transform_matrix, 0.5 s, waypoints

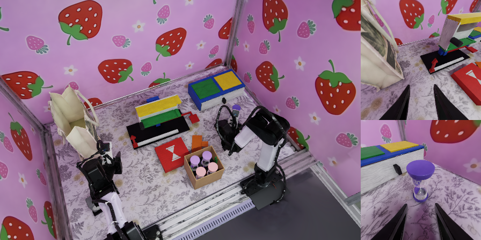R 327 -350 40, 66 -66 -36, -70 -71 1, 50. L 344 267 165, 82 -39 -42, -43 -90 0, 45. Camera -185 196 1096, 50 -24 -83, -43 -90 -1
right matrix: 0.262 -0.704 0.661 0.327 -0.249 -0.710 -0.658 -0.350 0.933 0.008 -0.361 0.040; gripper: 0.050
left matrix: 0.377 -0.433 0.819 0.344 -0.180 -0.901 -0.394 0.267 0.908 0.001 -0.418 0.165; gripper: 0.045

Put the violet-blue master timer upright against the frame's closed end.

right matrix: 0.223 -0.683 0.696 0.353 -0.241 -0.730 -0.639 -0.366 0.945 -0.025 -0.327 0.041; gripper: 0.049
left matrix: 0.384 -0.433 0.815 0.345 -0.179 -0.901 -0.395 0.267 0.906 0.006 -0.424 0.162; gripper: 0.046
